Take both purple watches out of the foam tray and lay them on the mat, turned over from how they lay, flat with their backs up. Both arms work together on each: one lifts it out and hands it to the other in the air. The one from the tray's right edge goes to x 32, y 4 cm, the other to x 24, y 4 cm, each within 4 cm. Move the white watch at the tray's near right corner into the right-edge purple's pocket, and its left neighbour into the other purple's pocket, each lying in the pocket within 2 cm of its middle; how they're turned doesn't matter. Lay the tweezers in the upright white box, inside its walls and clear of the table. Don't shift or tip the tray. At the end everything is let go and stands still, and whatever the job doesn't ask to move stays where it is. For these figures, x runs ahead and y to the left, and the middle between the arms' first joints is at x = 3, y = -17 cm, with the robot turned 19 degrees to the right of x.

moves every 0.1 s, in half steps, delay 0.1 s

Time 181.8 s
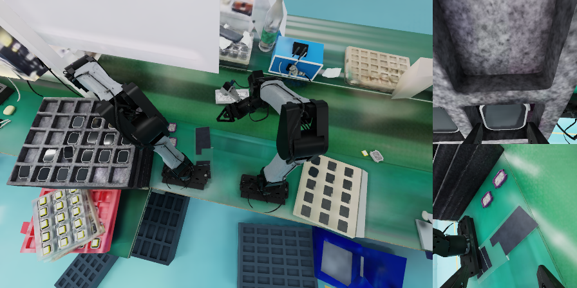C570 R507663339422561490544566561068 L415657327500598482600499493046

L500502498498500500496
hold
L500502496
L500494496
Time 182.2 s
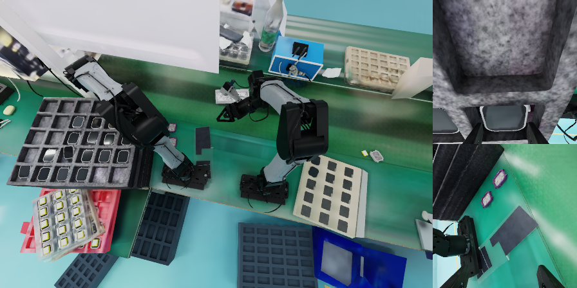C570 R507663339422561490544566561068 L415657328500598482600499493044

L502488496
L502482496
L500500500500500500500
hold
hold
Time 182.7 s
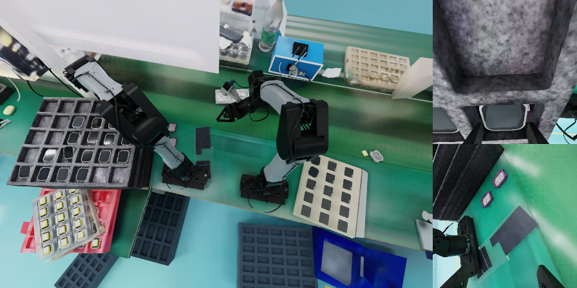C570 R507663339422561490544566561068 L415657327500598482600499493044

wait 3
L502492498
L502488498
L500482498
L500476498
L500472500
L500470498
